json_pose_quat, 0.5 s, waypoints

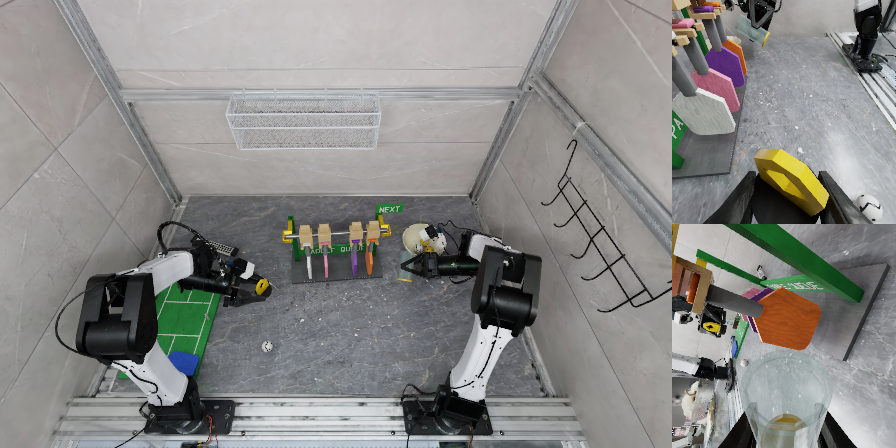R 358 -245 112, 18 92 -36, 39 -40 -83, 41. L 275 155 132, -2 -94 -35, -100 2 -1, 44. Camera -128 -44 890, 64 0 -77, 0 -100 0
{"right": {"position": [0.358, -0.245, 0.112], "rotation": [0.534, -0.816, -0.116, -0.189], "gripper": 0.041}, "left": {"position": [0.275, 0.155, 0.132], "rotation": [0.405, 0.573, -0.588, 0.402], "gripper": 0.044}}

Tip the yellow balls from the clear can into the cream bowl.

{"right": {"position": [0.291, -0.147, 0.089], "rotation": [0.488, -0.691, -0.377, -0.377], "gripper": 0.000}, "left": {"rotation": [0.404, 0.572, -0.589, 0.403], "gripper": 0.000}}
